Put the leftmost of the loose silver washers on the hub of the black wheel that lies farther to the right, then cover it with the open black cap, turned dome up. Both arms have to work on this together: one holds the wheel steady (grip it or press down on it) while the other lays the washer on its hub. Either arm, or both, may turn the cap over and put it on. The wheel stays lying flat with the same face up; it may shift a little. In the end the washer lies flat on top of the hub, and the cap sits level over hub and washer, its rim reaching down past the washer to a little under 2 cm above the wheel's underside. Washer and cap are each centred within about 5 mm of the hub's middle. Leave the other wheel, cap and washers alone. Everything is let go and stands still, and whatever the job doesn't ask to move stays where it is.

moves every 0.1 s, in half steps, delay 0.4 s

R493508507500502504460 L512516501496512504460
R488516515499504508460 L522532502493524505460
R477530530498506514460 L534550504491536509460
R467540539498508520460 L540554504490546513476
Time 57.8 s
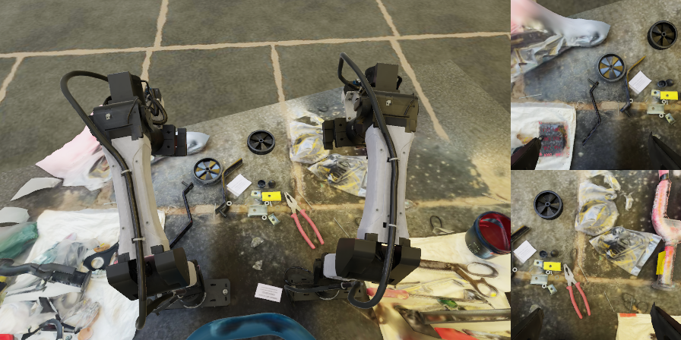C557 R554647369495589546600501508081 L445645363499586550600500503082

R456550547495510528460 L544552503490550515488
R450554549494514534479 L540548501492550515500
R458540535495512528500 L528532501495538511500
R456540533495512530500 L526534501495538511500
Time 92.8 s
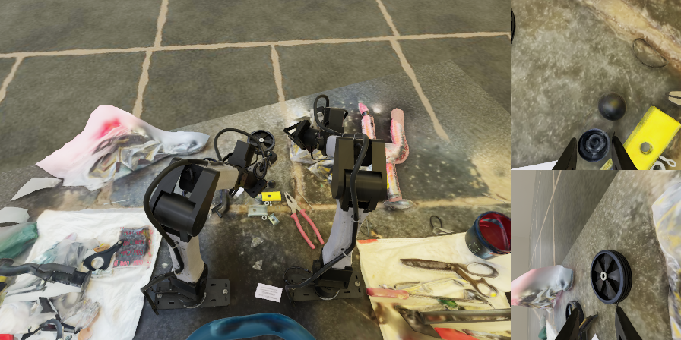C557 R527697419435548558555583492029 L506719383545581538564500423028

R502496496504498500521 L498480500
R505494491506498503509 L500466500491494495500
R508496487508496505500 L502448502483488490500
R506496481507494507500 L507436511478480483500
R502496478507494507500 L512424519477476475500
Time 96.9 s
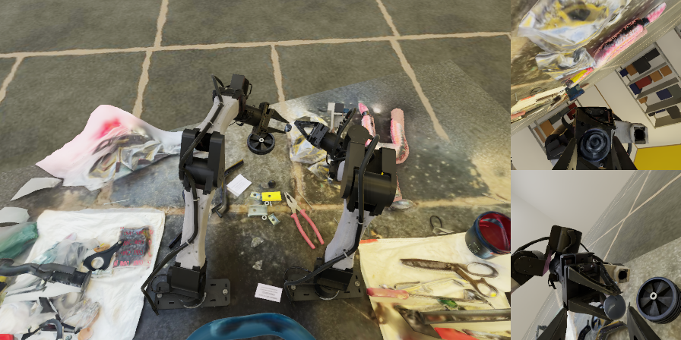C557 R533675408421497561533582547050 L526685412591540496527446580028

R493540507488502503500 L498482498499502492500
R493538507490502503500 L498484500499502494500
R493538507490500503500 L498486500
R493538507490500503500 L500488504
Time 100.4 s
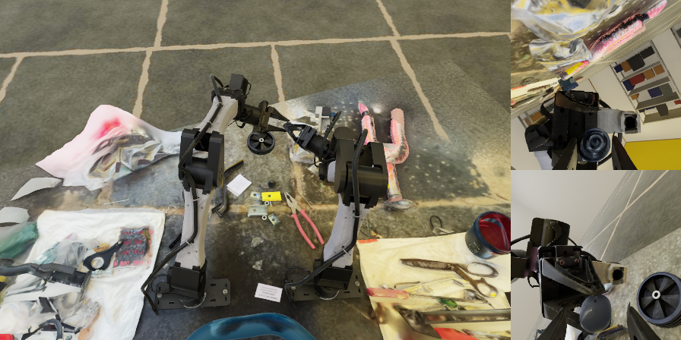C557 R526681410421499561533584543050 L526683412593536495525449582028

R500500500500500500493
R500500500500500500493
R500500500500500500493
hold
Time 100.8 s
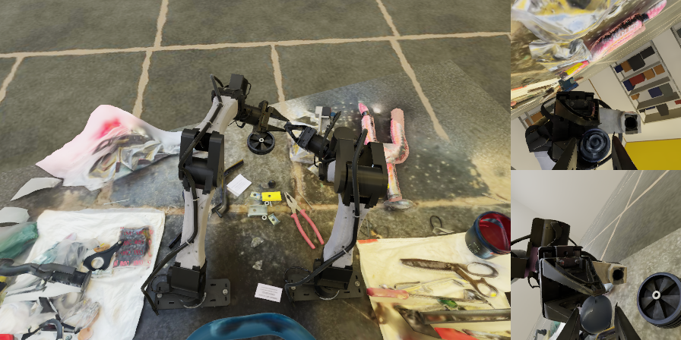C557 R526682410421500561533584543028 L526683412593537495525449582028

R500498500
L500498500500498500523
L500498500500498500523
L500498500500500500513
L498500496
hold
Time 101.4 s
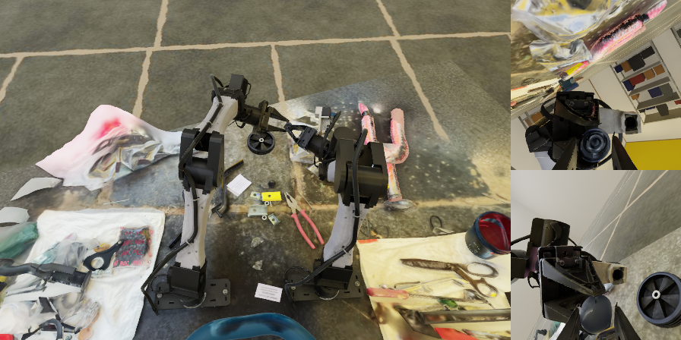C557 R525682410421500561533584543028 L526683412593537495524449582043

hold
R502498498 L494500501
R504498496 L485502504
R513496493 L468504513
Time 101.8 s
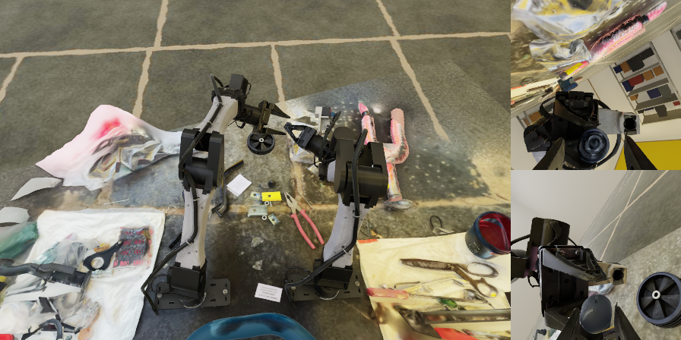C557 R525682410421500561533584543028 L526683412593537495524450583050

R521494490 L455506525
R506502497494500485490 L441510520520504504500
R496508504487500470490 L435514509535510510500
R482488514501498456504 L434514495546514517500
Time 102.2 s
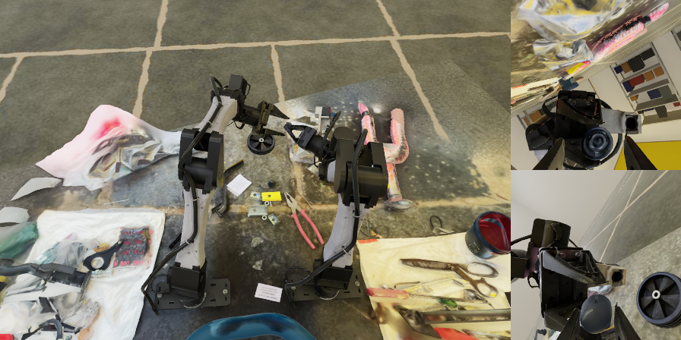C557 R526682410421500561533584543028 L523683412592538494525452584050

R479462530520496446500 L435518491556518520500
R476462536523494442490 L434522480554518524500
R478472538519496442490 L431514470554518524500
R481476540514496443504 L431500466556518524500
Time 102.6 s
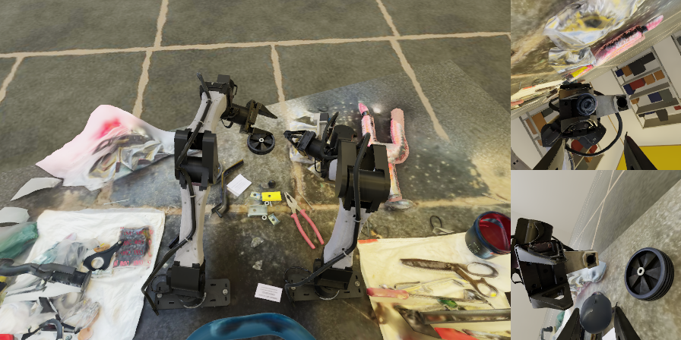C557 R525690409422520559539589522028 L513685413591542496528447580050

R483476542512496443500 L431494466558520525500
R485478543510498445490 L433498466555520526500
R485488545508498445490 L433506466553518526500
R487502543502500446504 L434510464551518528500
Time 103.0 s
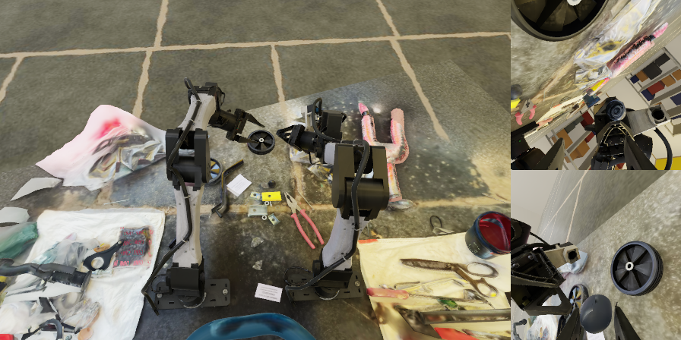C557 R518692412428547552563575520028 L500692408584554500541435564050

R489516543496500447500 L432510464549518528500
R492526539494502447490 L437508467547518527500
R491526541494502447490 L443506469543516525500
R492524539492502447504 L464498480530512517500
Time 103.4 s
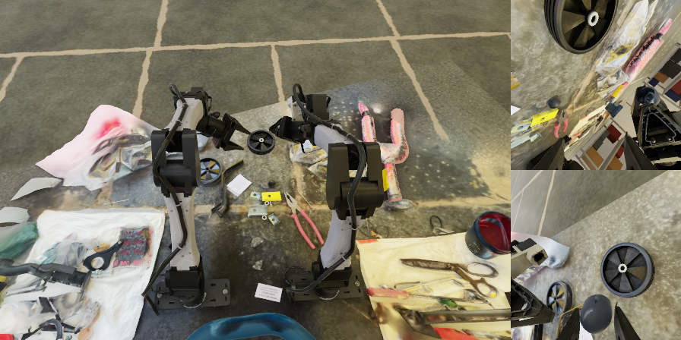C557 R514690415440564548579558521028 L491695403578562507552428547050

R494526540492502449500 L483492490519510510500
R496528538492502449490 L494488497513506506500
R500532536492502449490 L498488498510504503500
R500536536495502455504 L498486498508502503500
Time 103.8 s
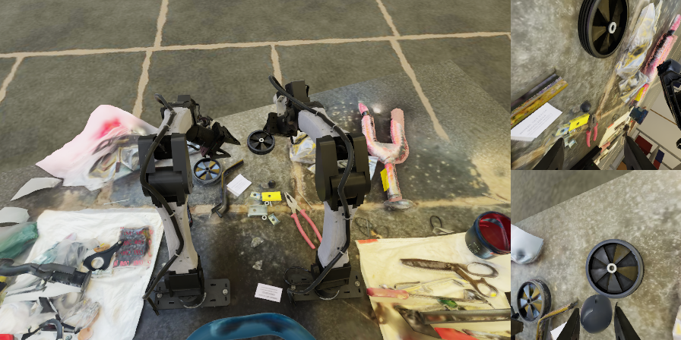C557 R509695418459582540591536518028 L482697399572568514563428530050

R502538534498502464500 L498484498508502503500
R505536529499504472490 L498486498506502503500
R507530523500504482490 L500492500
R506524519501504490504
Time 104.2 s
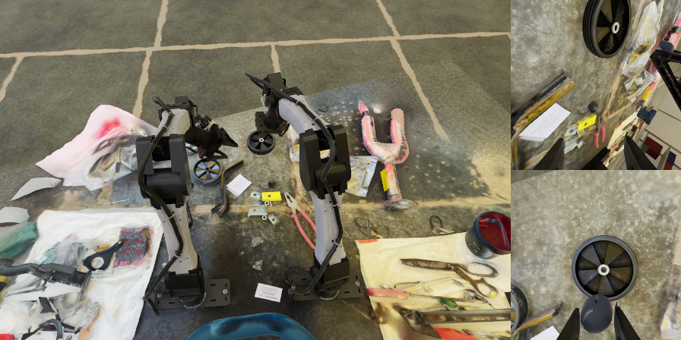C557 R506701421481593531597514518028 L481698399571569515564428526050

R504520515
R500520514502502498490
R498520514
R499526512502502500504
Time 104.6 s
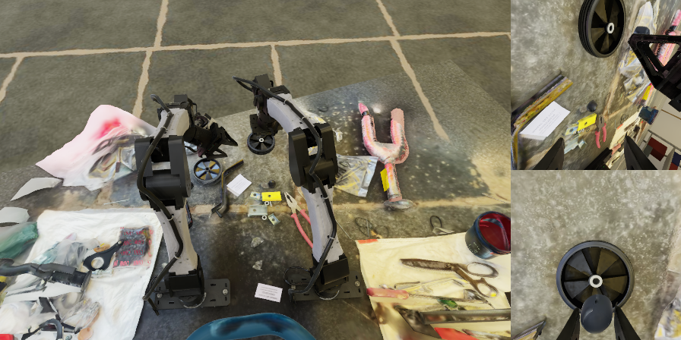C557 R507707423492595529598502518028 L481696399570569516565428523050

R499530508
R500532502496502498490
R502530498
R502526498496500500504
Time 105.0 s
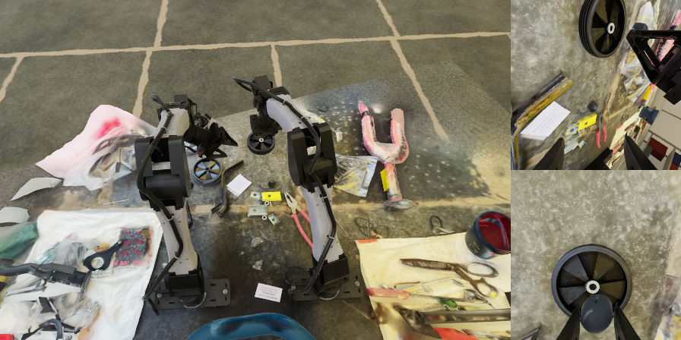C557 R506707425493595532598502518028 L481696399570569516565428523050

R500520500
R500518498498500500490
R500520498
R502520498496500500504
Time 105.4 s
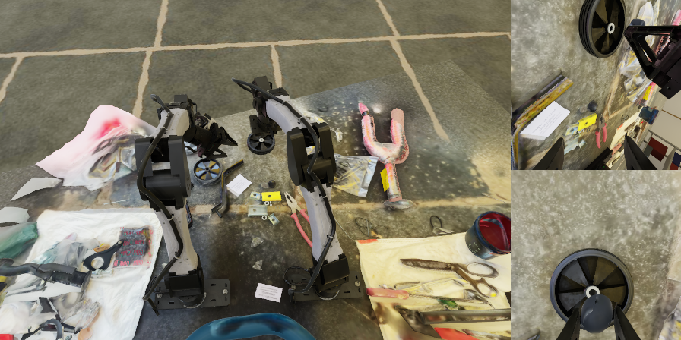C557 R506709426493595531598501517028 L481696399570569516565428523050

R502516496
R500510498498502500490
hold
R500498500500500500504
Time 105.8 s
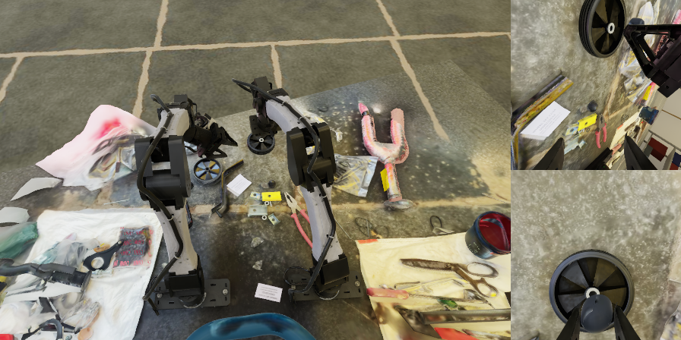C557 R506710426493595531598501518028 L481696399570569516565428523050

hold
R496504498500500500490
R492510497
R491514495500500500504
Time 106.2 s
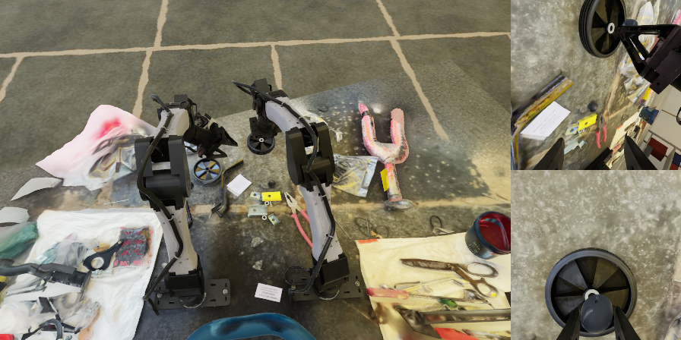C557 R506711425494595530598501517028 L481696399570569516565428523050

R490512497
R492514497500502500490
R496516500
R498516498500502500504
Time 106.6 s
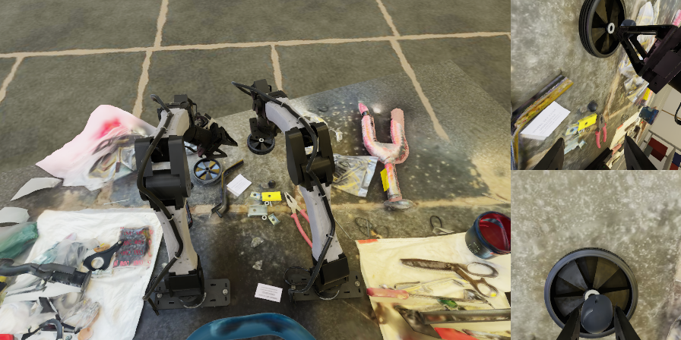C557 R506713425493595530598501518028 L481696399570569516565428523050

R498514498
R498512498500502500490
R498510500
R498508498498502500504
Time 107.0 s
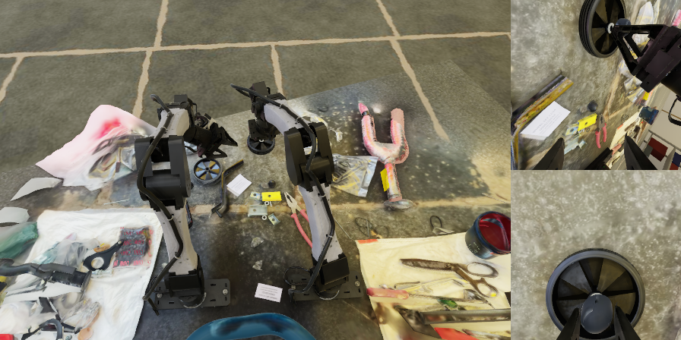C557 R505714425493595531598501518028 L481696399570569516565428523050

R498504500
R498504500500502500490
hold
R498500500500502500504
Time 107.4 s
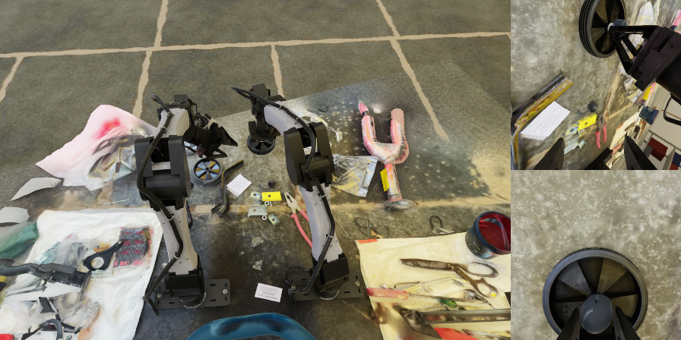C557 R505715425493595531598501518028 L481696399570569516565428523050

hold
R498504500500502500490
R500508502
R500510502500502500504
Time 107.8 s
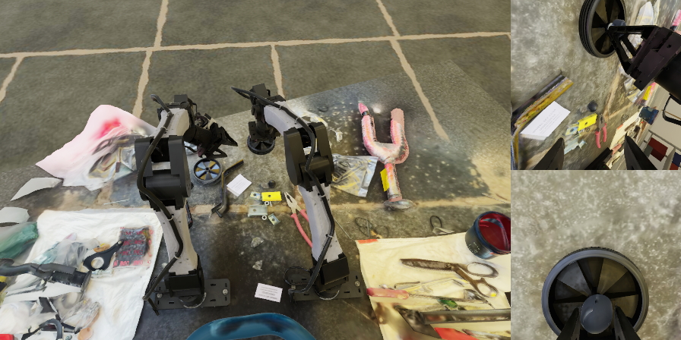C557 R505716425493595530598501518028 L481696399570569516565428523050

R502512500
R502512500500500500490
R502514498
R502514498500500498504
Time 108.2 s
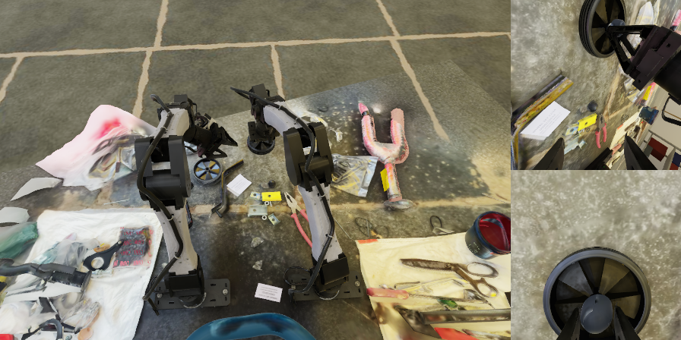C557 R505716425493595530598502517028 L481696399570569516565428523050

R502514498
R502510498498500498490
R502508498
R502506498500500500504
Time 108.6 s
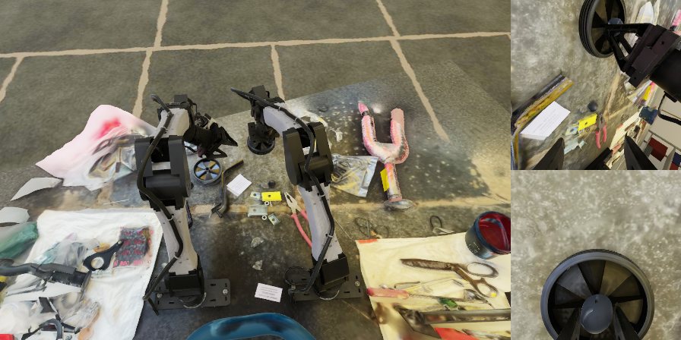C557 R505718425493595531599502517028 L481696399570569516565428523050

R502506498
R502506498498500500490
R502506498
R502506498500500500504
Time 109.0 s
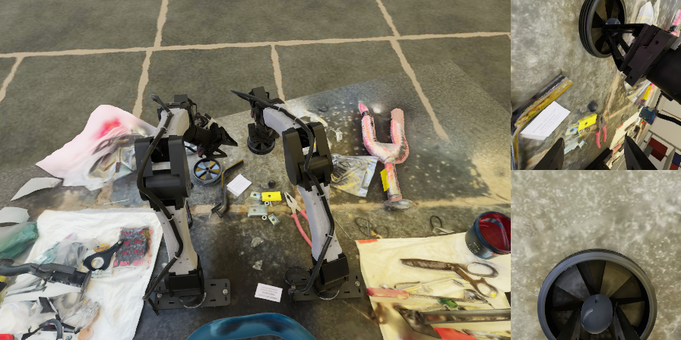C557 R505718425493595531599501517028 L481696399570569516565428524050

R502506498
R502506498498500500490
R502506498
R502504498498500500504
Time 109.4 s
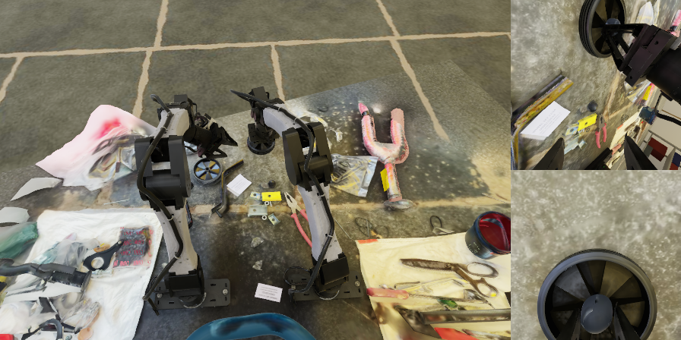C557 R505718425493595531599501517028 L481696399570569516565428524050

R502504498
R502506498498500500490
R502504498498500500515
R502504498498500500515
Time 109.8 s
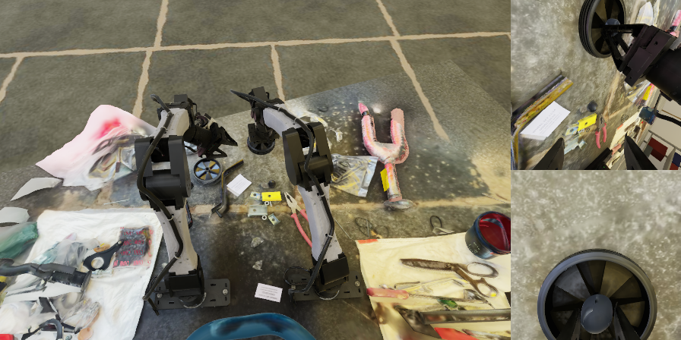C557 R505718425493595531599501517028 L481696399570569516565428523050

R504506498498500500510
R508506501
R508506499
R508504501
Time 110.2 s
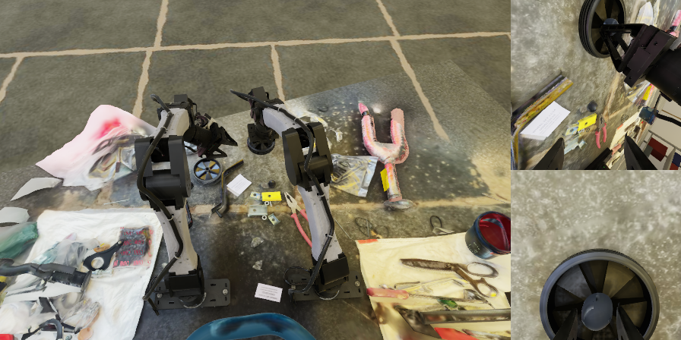C557 R503718425492595531598502518041 L481696399570569516565428523050

R508500501
R508494501
R506482503
R506468505
R503448506
R494428513508500501500
R493408507512498503500
R492394497516498504500
